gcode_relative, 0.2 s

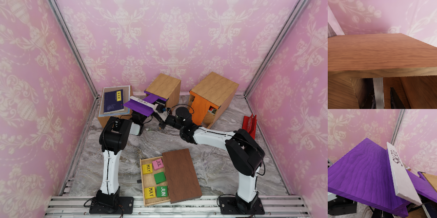R 388 123 230, 49 87 -9, 85 -46 24, 0. L 563 119 143, 87 -49 2, -3 -1 100, 22. Camera -122 61 885, 63 0 -77, 0 -100 0

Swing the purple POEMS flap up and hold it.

T2 G91 G1 X-1.0 Y-1.0 Z0.2 A-0.1 B0.0 C-0.5 S21.7
